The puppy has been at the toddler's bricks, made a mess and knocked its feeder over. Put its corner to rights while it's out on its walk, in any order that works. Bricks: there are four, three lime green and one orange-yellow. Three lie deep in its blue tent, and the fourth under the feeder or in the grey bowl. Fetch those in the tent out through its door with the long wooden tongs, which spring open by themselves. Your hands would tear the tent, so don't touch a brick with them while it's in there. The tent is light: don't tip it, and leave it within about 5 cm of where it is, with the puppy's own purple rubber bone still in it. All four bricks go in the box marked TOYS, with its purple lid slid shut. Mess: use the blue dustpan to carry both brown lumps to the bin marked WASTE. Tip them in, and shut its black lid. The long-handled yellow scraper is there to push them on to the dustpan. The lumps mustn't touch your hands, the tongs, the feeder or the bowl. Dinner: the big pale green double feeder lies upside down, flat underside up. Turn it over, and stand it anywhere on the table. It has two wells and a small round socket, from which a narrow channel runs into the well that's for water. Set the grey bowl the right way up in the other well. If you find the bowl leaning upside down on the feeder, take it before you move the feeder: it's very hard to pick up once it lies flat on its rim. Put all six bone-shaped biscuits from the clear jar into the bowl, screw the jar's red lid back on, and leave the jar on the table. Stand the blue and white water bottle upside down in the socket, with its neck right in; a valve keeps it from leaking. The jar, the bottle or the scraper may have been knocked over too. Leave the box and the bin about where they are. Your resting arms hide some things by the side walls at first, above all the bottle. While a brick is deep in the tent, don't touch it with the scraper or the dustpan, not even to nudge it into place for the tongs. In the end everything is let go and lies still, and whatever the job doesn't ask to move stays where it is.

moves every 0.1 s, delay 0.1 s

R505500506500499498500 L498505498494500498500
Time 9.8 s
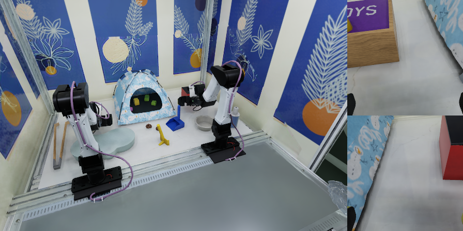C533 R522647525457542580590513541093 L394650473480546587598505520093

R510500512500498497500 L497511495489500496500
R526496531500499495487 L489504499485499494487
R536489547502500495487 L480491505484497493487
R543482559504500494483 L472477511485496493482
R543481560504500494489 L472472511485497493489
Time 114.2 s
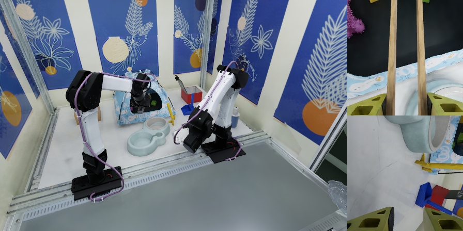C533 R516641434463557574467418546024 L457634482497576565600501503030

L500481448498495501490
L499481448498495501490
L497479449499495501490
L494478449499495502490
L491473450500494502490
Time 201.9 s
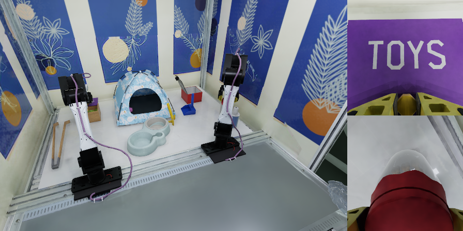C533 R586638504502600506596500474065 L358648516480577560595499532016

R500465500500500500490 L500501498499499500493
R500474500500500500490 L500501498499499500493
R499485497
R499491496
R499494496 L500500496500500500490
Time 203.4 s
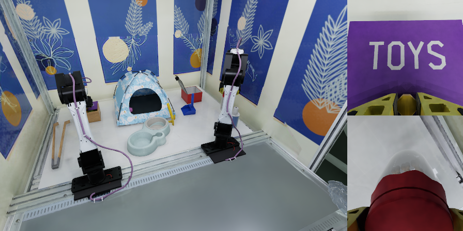C533 R586626504502600507596500474065 L363648502478576562594500534016

R501502501 L511500476498501499490
R501502501 L509500480497502499490
R501502501 L508500483497502499490
L507500486497502499490
L507500486497502499490
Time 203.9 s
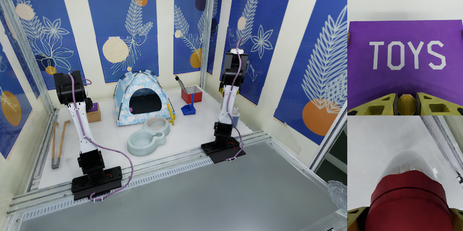C533 R586626504502600507596500474065 L365648497478576562594500534016

L507500487497502499490
L507500487497502499490
L507500488497502499490
L507500488497502499490
L506500489497502499490
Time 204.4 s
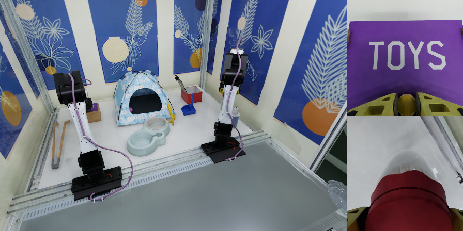C533 R586627504502600507596500474065 L365648496478576561594500534016

L505500492498502499490
L504500494498502499490
L503501496
L503501498
L502501499
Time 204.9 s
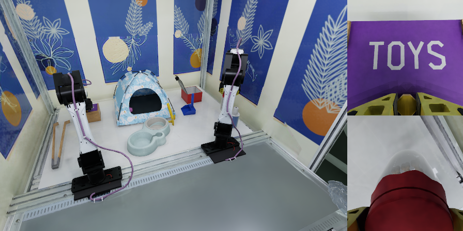C533 R586627504502600507596500474065 L366647494478576561594500534016

L502501499
L502501499
L502501500
L502501500
L502501500
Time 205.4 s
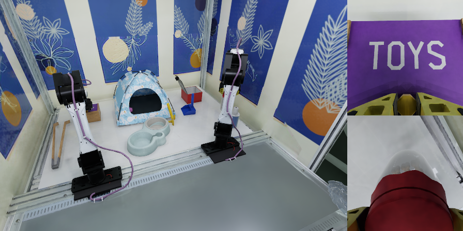C533 R586627504502600507596500474065 L366647494479577561594500533016

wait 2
R490492495501496502490 L500500500500500500530
R481485490502493504490 L500500500500500500530
R466467485507487506490 L499498502501499500522
R451449477512482509490 L496496504502497501500
R440435473517479510490 L495496504502497501500
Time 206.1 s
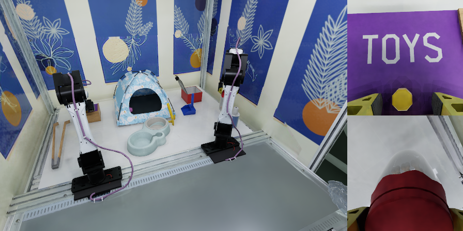C533 R582624503500600509598502479065 L367648493481579559595500530044

R436431472519478511490 L494496504502497501500
R434437472520477511490 L494496504502497501500
R433446472519476512490 L495496504502497501500
R431452473520475512490 L499492498501498500500
R430453474522475512490 L502488491500498499500
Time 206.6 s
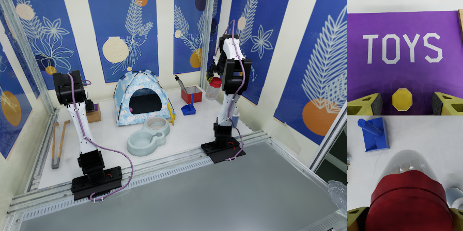C533 R562603497488595529599511507065 L367648493481579559595499531044

R429456477525476513490 L509477482501497496500
R429458481528477514490 L517465475502497493500
R428464484529478516490 L535466480504494483508
R427473485528478516490 L550475488505492474508
R427481488528479516490 L563489494503492465513
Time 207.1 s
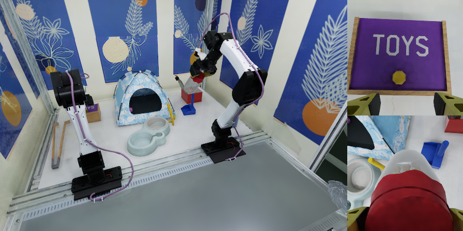C533 R530589484460581544585514551065 L371636488482577562593492537050

R427482490530480518490 L574497496502494460509
R427486489530480520490 L576497494500495458512
R427487489530480522490 L574492491499494458508
R431491489528481522490 L572486488497494459512
R434494488527481522490 L572485485495495459508
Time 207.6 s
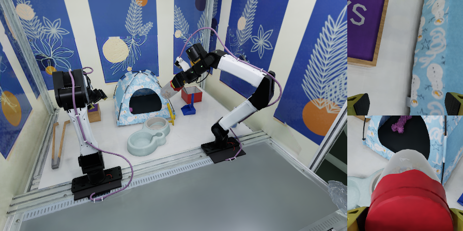C533 R502597472435565541558506581065 L395631488509576564577454544069

R441496489524483521490 L571485481493495459512
R447496489523483521490 L570486478490496459508
R456494492519487519490 L568486475487496459512
R462495493516489516490 L566485473485497459508
R472493495511492512490 L564484469483498460507
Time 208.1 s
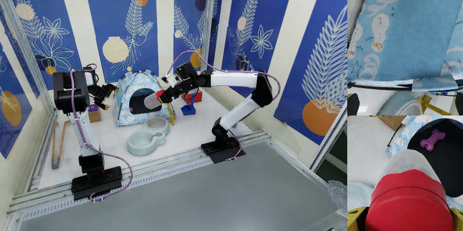C533 R485610465422552534537495593065 L418623484537570561546429553088

R480491497508495510490 L563483467481498461500
R487486499507497510490 L561482464479499463500
R490484499506497510490 L559481462478501464500
R492484500505498509490 L553482462478502466500
R493483500504499509490 L548483462478503469500
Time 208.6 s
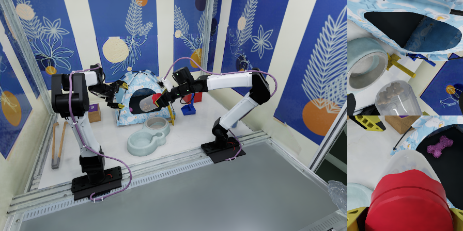C533 R480613464419549532532492594065 L439615474562560551513428568092

R494484500504499508490 L540486466481504474500
R494485500504499508490 L534488470484504479500
R495485500504499507490 L524493477488504485500
R496486500503499506490 L518497481491504489500
R497487500502499505490 L512500485494504492500
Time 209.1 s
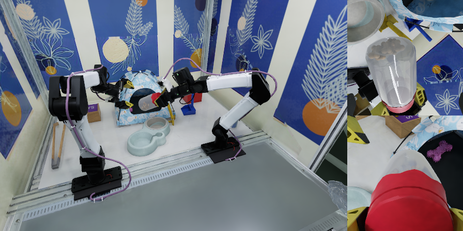C533 R479612464417546532531491594065 L450610467575551541498439579092

R498490500501500504490 L510502487495504494500
R500494500 L509501488496504495500
R501496500 L508501489497504496500
R501499499 L508501489497504496500
L508501489498504496500
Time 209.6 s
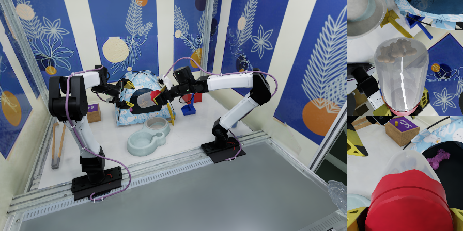C533 R478609464415542533532490594065 L451610466576551540497441581092

R500502500 L507501491498503497500
R500502500 L504501494499502498500
R500502500 L502500497
R500502500
R500502500
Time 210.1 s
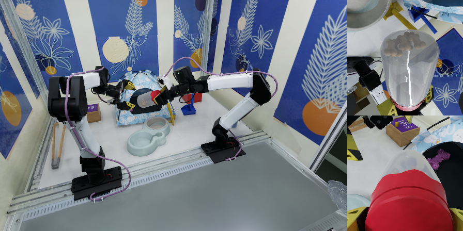C533 R478608464415541533532490594065 L453610463579549537497443582092

hold
hold
R500502500
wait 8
L503500506500498501500
L507501512501495502500
L519502516501494503500
L528503520503493504500
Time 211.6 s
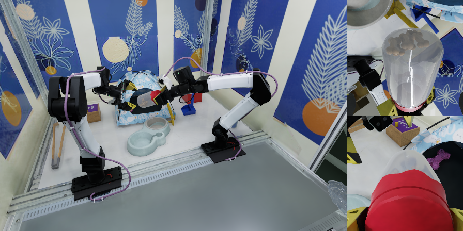C533 R478609464415542533532491594065 L455611463579550536497444583092

L529504521504494503500
L526506523505495502500
L517508523504495501500
L514510522503496501500
L509513519501497501500
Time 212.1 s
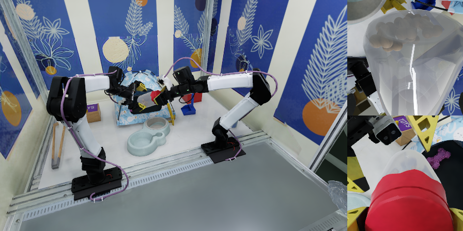C533 R478609464415542533532491594065 L467612465578551536499443582092

L506514516500497502500
L502510514501497502500
L500508514502497501500
L499507513502497501500
L499507513
